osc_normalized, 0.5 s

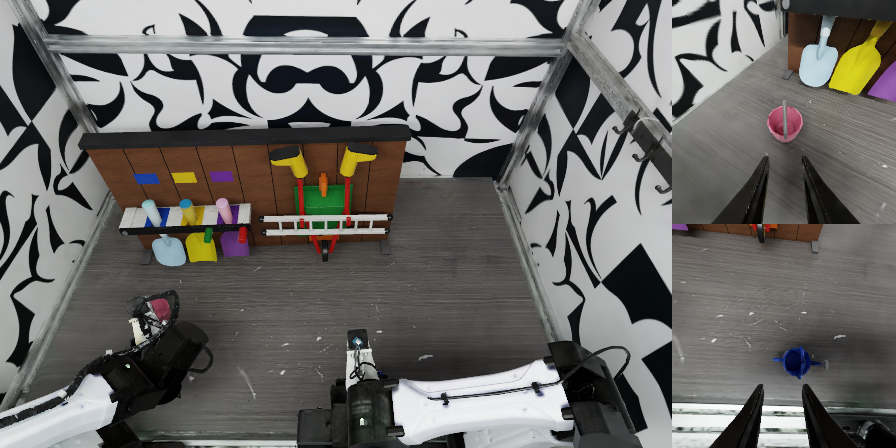R 106 -117 135, 62 -3 -78, 6 -99 8, 41. L 227 290 85, 76 41 -51, 48 -88 -1, 36. Camera -127 -58 870, 63 -2 -78, 0 -100 2

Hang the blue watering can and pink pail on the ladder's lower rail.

[-0.140, -0.030, -0.073, 0.131, 0.075, -0.072, 0.22, 0.000, 0.000, 0.000, 0.000, 0.000, 0.000, 0.26]
